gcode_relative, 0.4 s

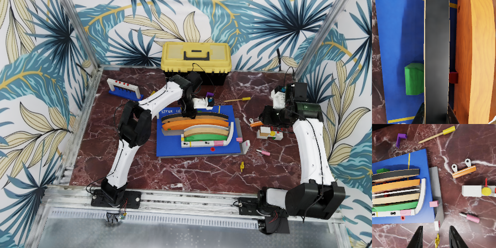R 295 -278 226, 44 23 -87, -3 -96 -27, 29. L 386 2 78, 3 -27 -96, -99 -11 0, 20. Camera -179 10 979, 50 2 -87, 5 -100 1

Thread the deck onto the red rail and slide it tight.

T1 G91 G1 X0.0 Y0.0 Z0.0 A0.0 B0.0 C0.0 S28.1
T2 G91 G1 X1.1 Y1.1 Z-0.1 A0.4 B-0.2 C0.3 S35.2
